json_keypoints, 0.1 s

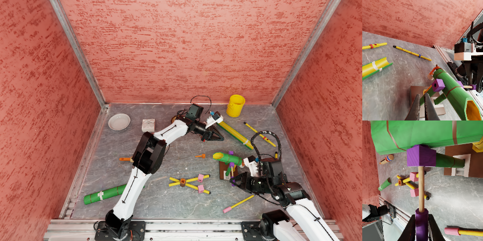R 168 -172 121, 35 65 -67, -6 -70 -71, 14. L 370 -142 152, -37 -90 -22, -87 26 41, 7. Camera -116 61 883, 63 -1 -77, 0 -100 1
{"right": {"points": [126.1, -250.0, 201.7, 169.4, -159.8, 133.3, 167.4, -183.7, 109.0]}, "left": {"points": [415.2, -33.9, 178.2, 358.4, -138.4, 157.4, 382.5, -145.7, 146.2]}}

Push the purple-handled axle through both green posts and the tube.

{"right": {"points": [126.1, -250.0, 201.7, 169.0, -164.7, 128.3, 167.9, -178.8, 114.1]}, "left": {"points": [405.1, -46.2, 147.8, 349.3, -149.7, 120.8, 370.2, -154.8, 108.3]}}
